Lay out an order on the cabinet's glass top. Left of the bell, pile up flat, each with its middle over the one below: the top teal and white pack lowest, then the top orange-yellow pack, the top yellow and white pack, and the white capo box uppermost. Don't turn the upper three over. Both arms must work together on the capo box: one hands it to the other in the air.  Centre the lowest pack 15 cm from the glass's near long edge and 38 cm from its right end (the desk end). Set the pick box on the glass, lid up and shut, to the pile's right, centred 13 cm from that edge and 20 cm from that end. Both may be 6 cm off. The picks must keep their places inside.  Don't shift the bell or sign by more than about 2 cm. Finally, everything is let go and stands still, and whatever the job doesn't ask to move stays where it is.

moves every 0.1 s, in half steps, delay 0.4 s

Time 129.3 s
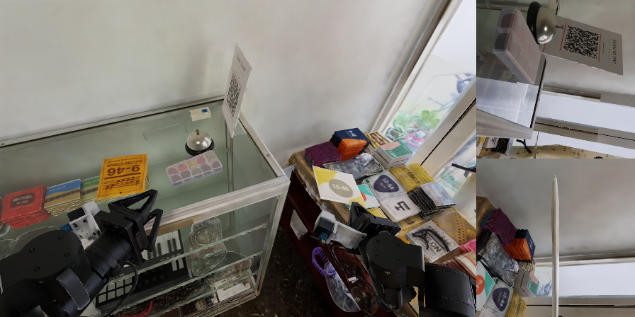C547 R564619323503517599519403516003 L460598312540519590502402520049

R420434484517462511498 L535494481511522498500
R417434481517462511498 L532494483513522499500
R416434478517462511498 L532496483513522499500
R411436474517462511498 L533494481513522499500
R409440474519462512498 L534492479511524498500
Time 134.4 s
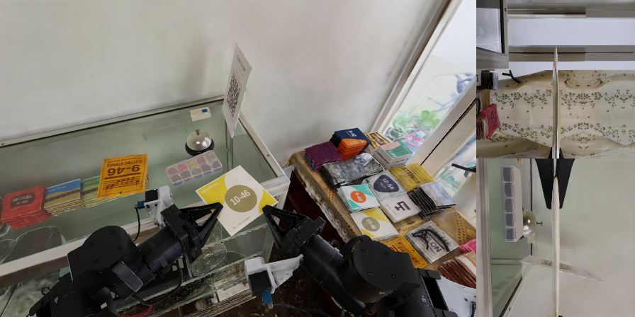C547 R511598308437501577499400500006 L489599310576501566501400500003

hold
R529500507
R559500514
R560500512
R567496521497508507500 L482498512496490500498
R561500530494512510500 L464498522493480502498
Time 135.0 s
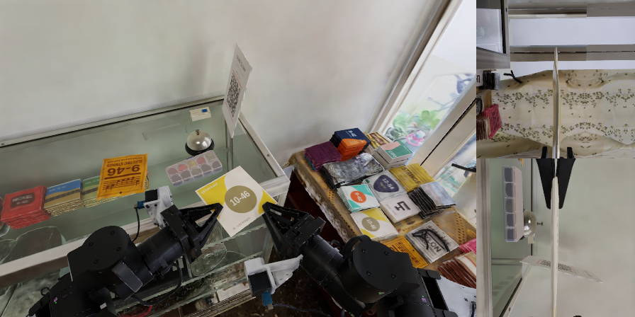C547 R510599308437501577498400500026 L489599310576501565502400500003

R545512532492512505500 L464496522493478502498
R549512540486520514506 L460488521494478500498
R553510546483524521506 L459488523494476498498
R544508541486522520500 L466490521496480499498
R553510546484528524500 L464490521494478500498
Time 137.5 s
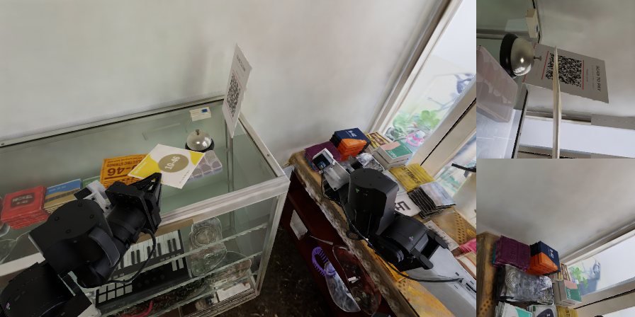C547 R566616352517521596566425505051 L457594325524513596500401514003

R556526532501534530500 L465500512494478500498
R555522530502532529500 L470500512494480500498
R557528530502532529508 L465502512494478500498
R557530530502532529508 L465504512494476500498
R553526529503530527500 L468504511494478500498
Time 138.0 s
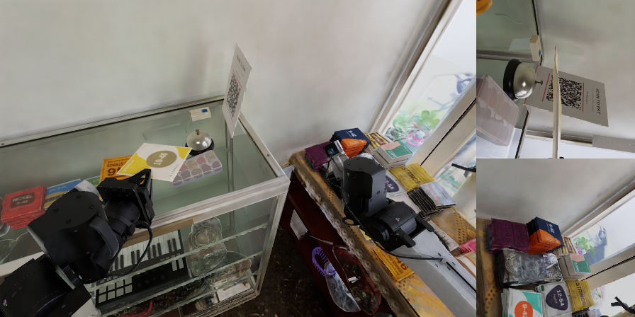C547 R576623359532528590576435494058 L452594327513516598498401516003

R555532530503532527500 L466504510494478500498
R558536529502532529500 L463504512493478502498
R556534528503532527500 L464504510493478502498
R561538526503532527507 L468508511493478502498
R559540525503532527507 L468510511493478502498
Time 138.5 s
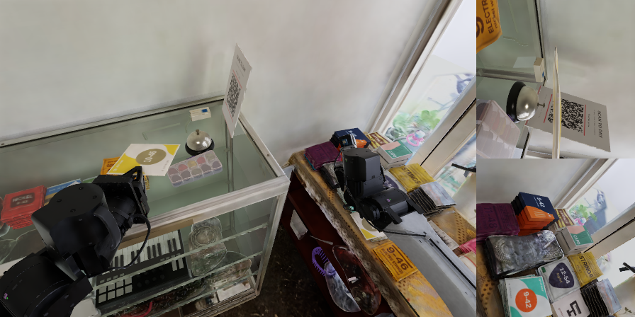C547 R587631366546536581581445479065 L447594329502519598497402519003

R560540523503532527500 L469512509493478502498
R562542524503532527500 L467510509493478502498
R562546524503532527500 L465508508493478502498
R560546521503532525500 L465508508493478502498
R561550519503532525508 L467510507491478501498
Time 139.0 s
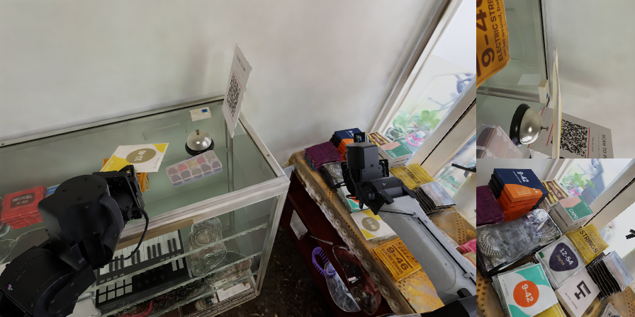C547 R599640371555545570582456464071 L441595331491523597495403522003

R563552516503532525508 L469514507491478501498
R564550516503532525500 L467516507491478501498
R565552514503534525500 L466518504490478503498
R566554513503534525500 L466518504490478503498
R565556510501532524500 L468516505490480503498
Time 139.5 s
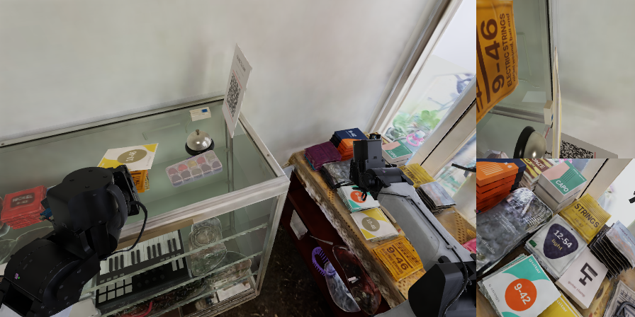C547 R612651376561555557579467448077 L436597333480527594493404526003

R566558506501532524507 L473518503493482502498
R564560505501532524507 L478518500495486502498
R565562504501532524500 L483522500495488502498
R542542501502524518500 L486522503495490502498
R543544499502524518500 L485518501496490500498
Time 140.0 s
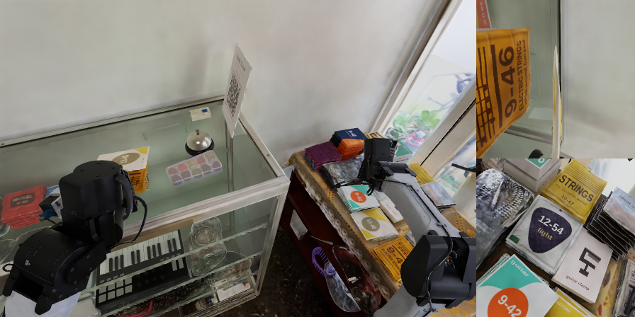C547 R624661378562564545572476434079 L432600334471531590492405530003

R546546498502524518500 L484516498497488501498
R560558500500528522500 L484520498497488501498
R550548493498524516500 L485518499497490501498
R549552491499524519507 L489514500499492502498
R544552491501524520507 L489510500502492501498
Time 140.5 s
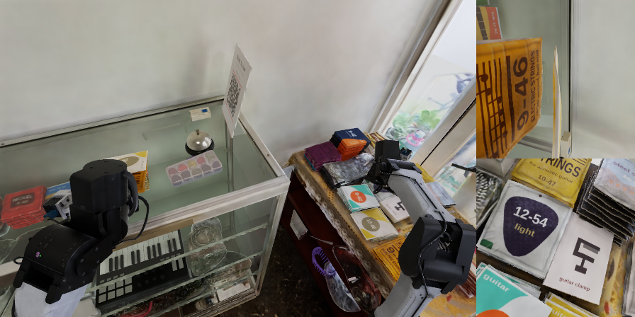C547 R636673379560572534561486422085 L430605336467535588491406534003

R552556494501526520500 L492510499502492501498
R544550491500522517500 L492506499504492501498
R539546487498520516500 L491504501504494501498
R530536490499518515500 L493504502504494501498
R528532494499516513500 L494502500
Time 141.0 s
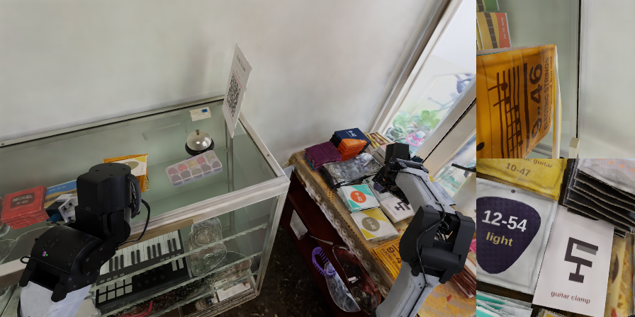C547 R645682378556579526552492415092 L429608336465537586491407536003

R527532491498516510500 L494502500
R521532489498512510500 L494502500
R518526492497512507500 L493500502
R516522493497510507500 L495500502
R516520493498510506500 L495500502
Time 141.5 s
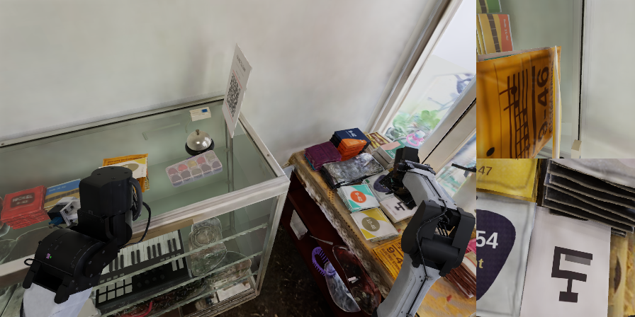C547 R654690377551584520541497409092 L429610335464536586490407535003

R516522491498510506500 L494502500
R517522489498510506500 L494502500
R514518492496508505500 L494500500
R510514495497506503500 L494500500
R506508496 L494500500
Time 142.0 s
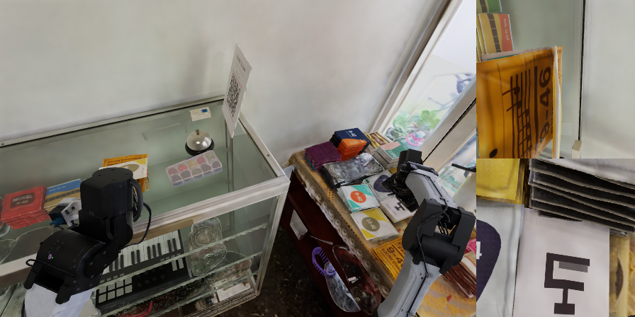C547 R656694376548586518537499407092 L429611336464536586490407535003

R505508493 L494500500
R505508493 L496500500
R505508493
R507508494
R507506494
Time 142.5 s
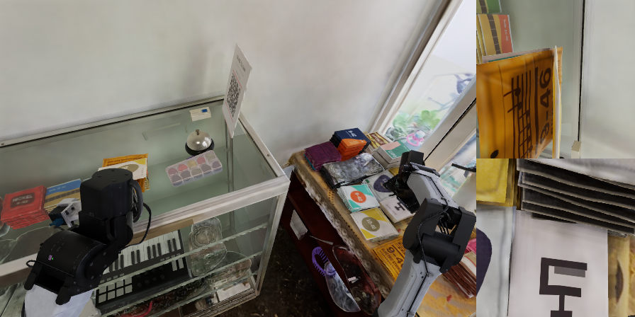C547 R658695376546587517535500406092 L429611335464536586490407535003

R504502495
hold
hold
hold
hold
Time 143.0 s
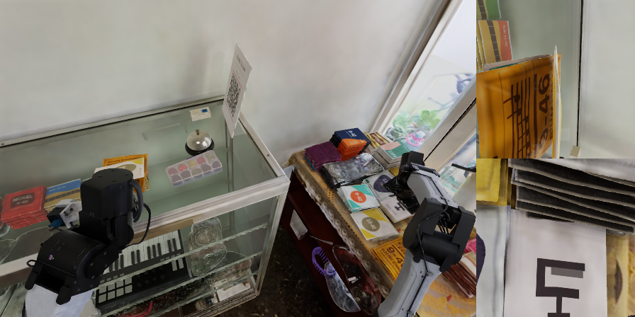C547 R658697375546588516534499406092 L428611335461535585490406534003

R503514499 L502502501496500499514
R505528498501502498500 L502504501495500496514
R506544496500504500500 L500504500490500494525
R507556494 L498504499485500490515
R506546496 L500508500479502488518
R503530497 L499514497473502485511
R502512501 L500520496471502487510
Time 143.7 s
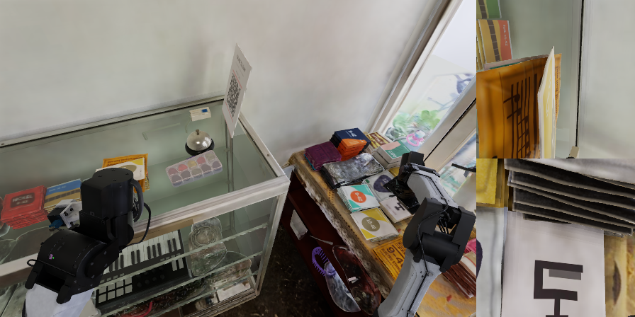C547 R658697375546587515533499406092 L428611335461535585489407534019

R502508501 L501522492471502487505
R501510498 L505524481476504489500
R501510498 L507518464484504492500
R499518497 L512512451489502496500
R501524498 L517506444493502497500
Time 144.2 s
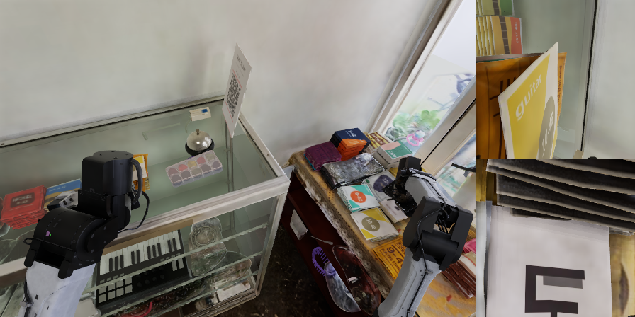C547 R659702375546588514532498405092 L428610338463546580482411543043

R501526498 L517482440502508501500
R502524501 L507466443509512504500
R501524503 L500456449512512507500
R502518501 L497466463508510507500
R502516501 L500474472505510508500
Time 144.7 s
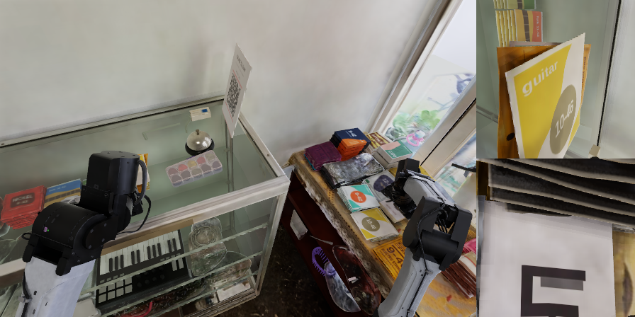C547 R659705374546588514532498405092 L431612334467554578480416550044

R502514501 L500482477501510509500
R502514501 L504484478501510509500
R501516498 L502482479501510509500
R499514497 L500486478501508509500
R499514497 L498486478501508509500
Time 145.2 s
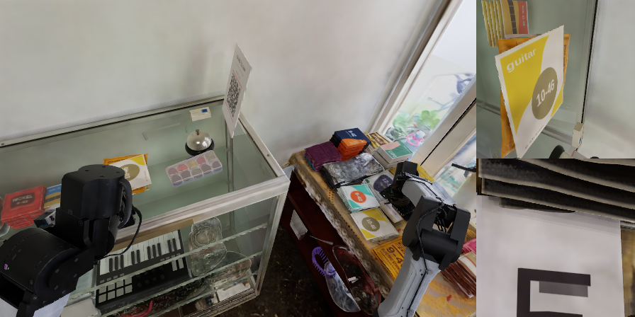C547 R659708374546587514532499405092 L432605327472546584482411543044

R500514500 L500486478502510507500
R500514500 L499486480502508507500
R500512500 L498490482500506506500
R498510499 L499494487500506506500
R498510499 L494498487498502506500
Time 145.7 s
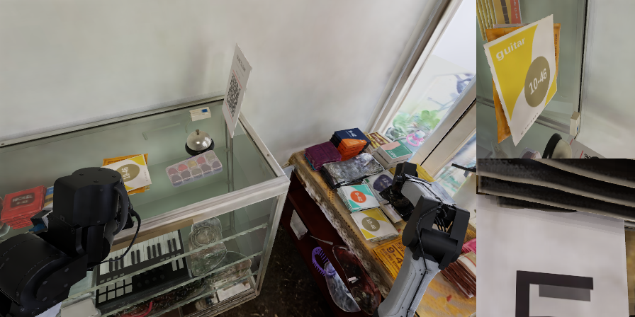C547 R659709374547587515532499405092 L434602325476543587487410541044

R498510499 L497502492497502507500
R498508499 L497504492496502505500
R498508499 L497504492496502505500
R498506499 L497504492496502505500
R498504499 L498502495
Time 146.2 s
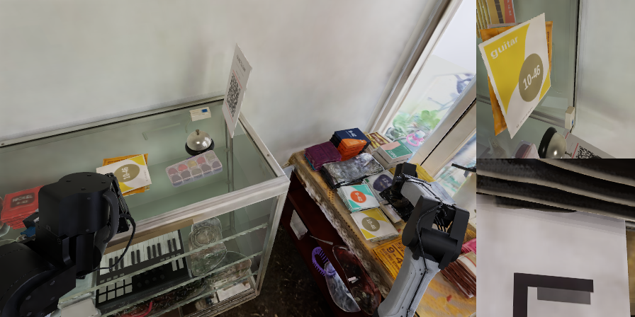C547 R659710374547587514531499405092 L434600323478541589488409539044

L500500496
hold
hold
hold
hold
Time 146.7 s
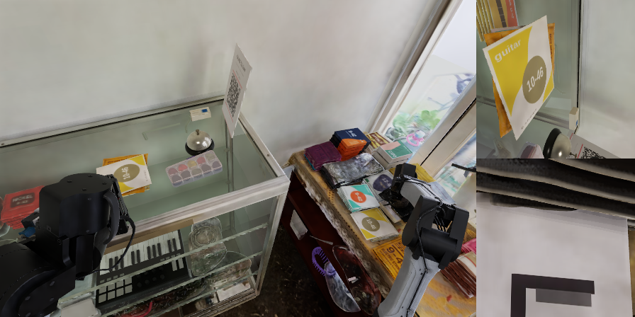C547 R659710374547587514531499405092 L434600323478542588491409541044

R497502501500500500460
R497502501500500500460
R498502499500500500460
R498502499498500499460
R498502499498500499460
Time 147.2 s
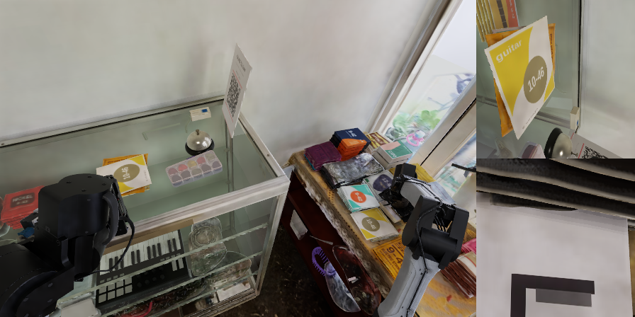C547 R659710374547587514531499405086 L434600322478542588491409541044

R494490493
R492478488
R488450487
R485422483
R471384487499498497490
R458348497501494496490
R466360510507494492490
R447366516509488488490
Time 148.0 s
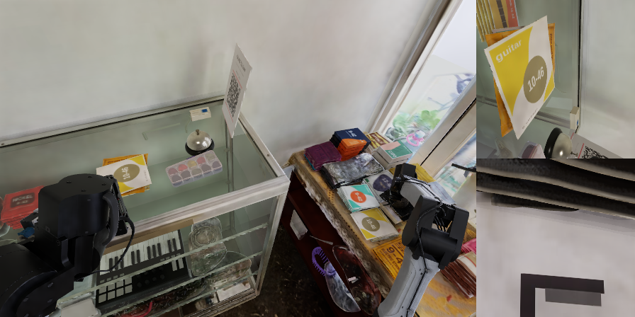C547 R659710374547587514531498405081 L434600322478542588491409541044

R428382509503482486490
R410386506501476485490
R402380505503472482490
R405378498505472481490
R411384487503474480490
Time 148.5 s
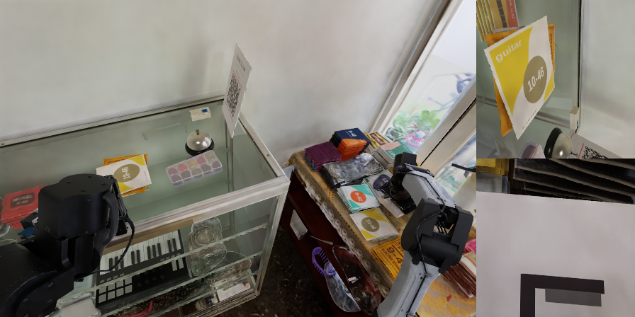C547 R651696373545588513536496407081 L434600322478542588491409541044

R416396478501474481490
R421402476499476480490
R451424477499484485490
R480440479502492488490
R504452484504498491490
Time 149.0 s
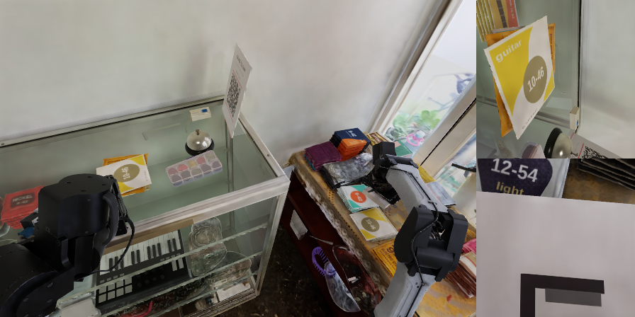C547 R631682376547585522552493415081 L434600322478542588491409541044

R509456487505500491490
R509454488505498491490
R508454490507498492490
R507458492507500492490
R504472495504500495490
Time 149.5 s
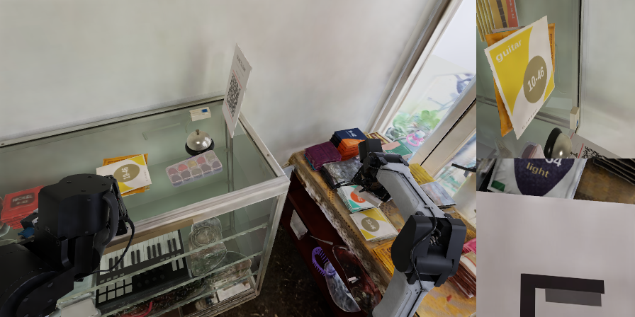C547 R621677374548584524559489420081 L434600322478542588491409541044

R503490499
hold
R500502504
R500500506
R500500506
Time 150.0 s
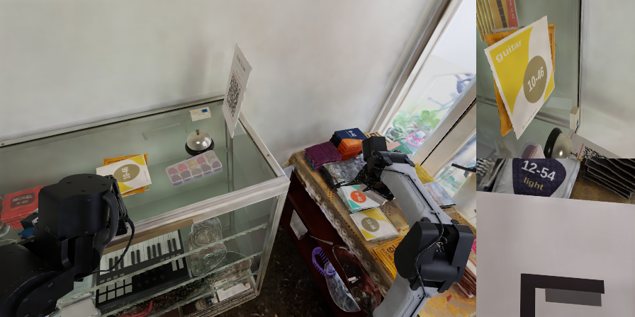C547 R622671373551581527559489420081 L434600322478542588491409541044

R500500506
R500502504
R499506504
R499506502
R499506502
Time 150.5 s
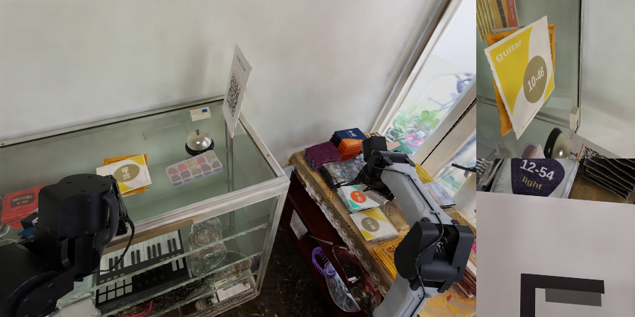C547 R622670373552581527559488420081 L434600322478542588491409541044

R499506502
R499506502
R499504502
hold
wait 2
R480478497504494495490 L507496498504506501500
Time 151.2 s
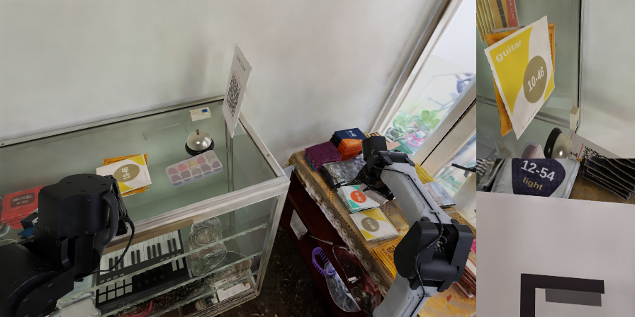C547 R622671373552581526559488420081 L434600322478542588491409541044

R460456493505488491490 L516492498507512503500
R465456491505490491490 L515494499506512502500
R453436482509486488490 L519496501505512504500
R452422473509486487490 L522498504504514506500
R450414468510484485490 L526500504503516508500
R445414464510482485490 L525496501505518508500
R446416462510482485490 L528494500508520507500
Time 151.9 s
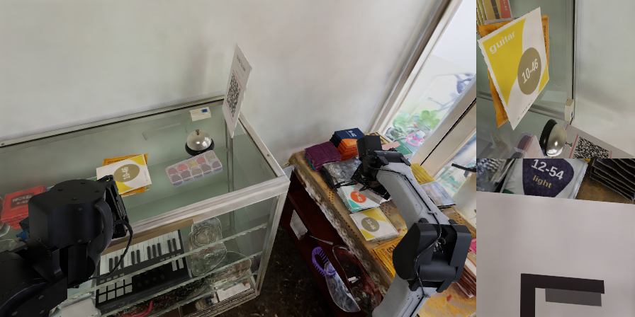C547 R618669373552580529562488423081 L435598321482538591491408537044

R452422462508484484490 L530496501508520507500
R450422462510482485490 L534496500508522507505
R451420460512482485490 L539496500508524507505
R457422462512484485490 L536498501505522508500
R456420457514482486490 L537498499507522509500
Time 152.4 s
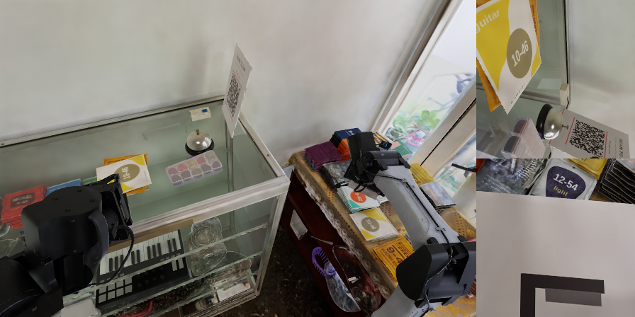C547 R606656370553575540570488430081 L439597321490533594497406533044

R455420455516482487490 L539498498507524509500
R463430458513484488490 L535500498508522507500
R460430454514482491490 L536498497508522507500
R460430454514482491490 L540498496510524508500
R465438458514484492490 L538500495508522507500
